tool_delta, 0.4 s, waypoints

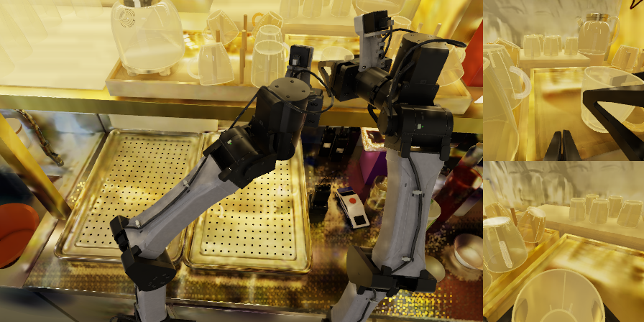R 191 329 558, -39 14 91, 92 4 39, 60. L 122 353 524, 33 1 94, 94 -4 -33, 3. Camera 940, 0 74 67, 100 -1 0

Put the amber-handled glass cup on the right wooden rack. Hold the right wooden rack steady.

R494503507497497497494 L474506509500491507498
